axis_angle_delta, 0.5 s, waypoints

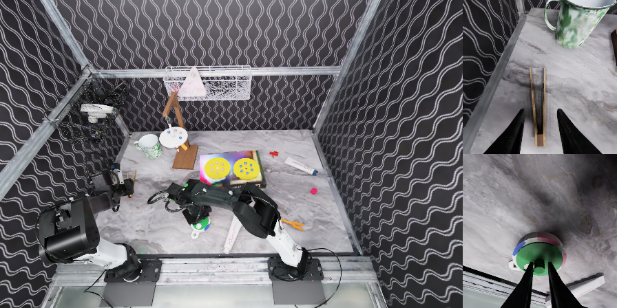R 186 69 39, -1 0 -100, 56 -83 0, 23. L 352 426 61, 72 13 -68, 18 -98 0, 45. Camera -126 -70 867, 63 0 -78, -1 -100 -1

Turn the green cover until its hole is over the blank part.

right position: 0.0 0.0 0.0; rotation: 0.50 0.87 0.01 0.2; gripper: 1.0
left gripper: 4.5
